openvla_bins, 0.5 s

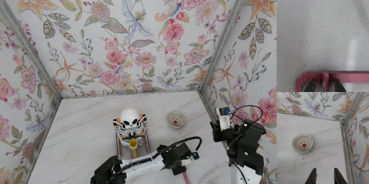R 357 145 673, -4 -30 95, 98 -18 -2, 26. L 231 397 779, 50 52 69, 20 71 -68, 31. Camera 866, -2 -70 -72

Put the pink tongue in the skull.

128 128 128 128 128 128 73 127 130 128 127 127 130 0
